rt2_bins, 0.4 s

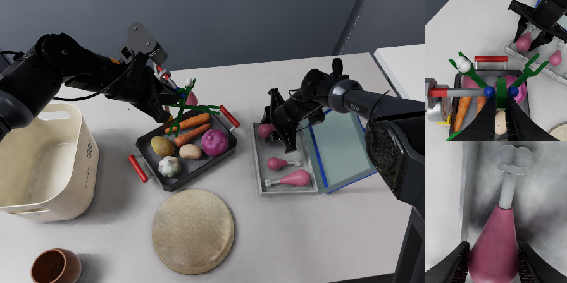R 455 -236 28, 24 26 -94, -96 -7 -26, 42. L 434 -1 227, 29 -65 -70, -90 -43 3, 8. Camera 60 -30 639, 53 -7 -85, -14 -99 0

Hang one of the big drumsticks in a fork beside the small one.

0 128 128 130 127 128 128 170 128 128 128 128 128 128 255
